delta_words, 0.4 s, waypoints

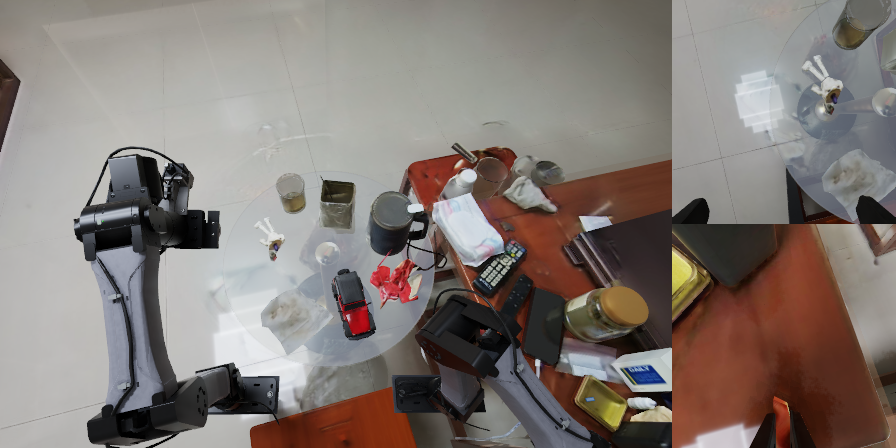R 476 792 -85, 56 83 0, -3 2 -100, 10. L -269 599 315, 1 90 44, 100 -1 1, 92. Camera 898, 2 87 48, 100 -2 0

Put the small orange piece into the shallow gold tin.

R up 23 tipaway 0 close 4 L right 0
